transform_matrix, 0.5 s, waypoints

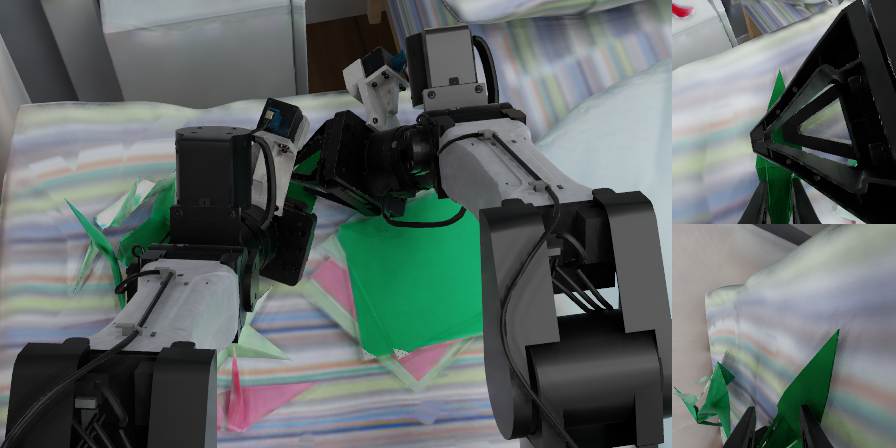R 544 -64 25, 39 69 -61, -12 -61 -78, 33. L 511 -37 23, 57 -39 -72, -56 -83 1, 19. Camera 63 13 810, 47 -11 -87, -22 -98 0
right matrix: 0.911 -0.123 0.393 0.544 -0.381 -0.614 0.691 -0.064 0.156 -0.779 -0.607 0.025; gripper: 0.033
left matrix: 0.600 -0.560 0.571 0.511 -0.397 -0.828 -0.395 -0.037 0.694 0.010 -0.720 0.023; gripper: 0.019

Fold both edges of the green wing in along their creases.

right matrix: 0.914 -0.146 0.379 0.540 -0.382 -0.622 0.684 -0.065 0.135 -0.770 -0.624 0.019
left matrix: 0.598 -0.558 0.575 0.509 -0.396 -0.830 -0.393 -0.036 0.696 0.007 -0.718 0.021; gripper: 0.017
